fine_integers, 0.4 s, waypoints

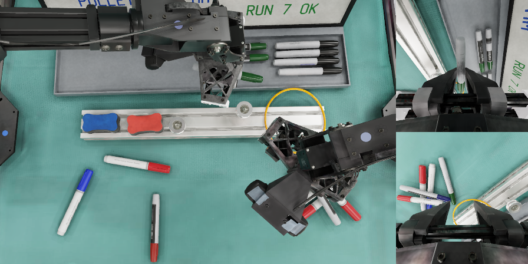R -71 -161 100, 2 4 -100, 66 75 4, 45. L 100 -50 102, 13 -14 -98, 97 -19 15, 13. Camera -130 1 681, 20 0 -98, 0 -100 -1
-7148,-16093,10026,-10981,-29413,-726,4548,10022,-4954,10240,22943,18644,186,1269

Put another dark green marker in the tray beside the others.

-8351,-17089,9026,-10385,-29738,-156,4588,14016,-6966,6240,21056,20512,652,0
